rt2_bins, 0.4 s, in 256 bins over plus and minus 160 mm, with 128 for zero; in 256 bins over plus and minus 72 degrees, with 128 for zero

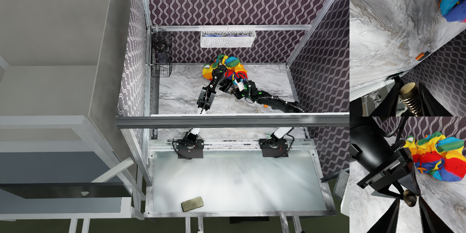R 357 -36 166, 64 43 -64, 52 -85 -5, 38. L 377 -23 133, -20 -71 -67, 65 -61 45, 37. Camera -588 419 1592, 46 0 -89, -1 -100 0

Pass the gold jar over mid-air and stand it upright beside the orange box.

0 128 128 128 128 128 128 190 128 128 128 128 128 128 164
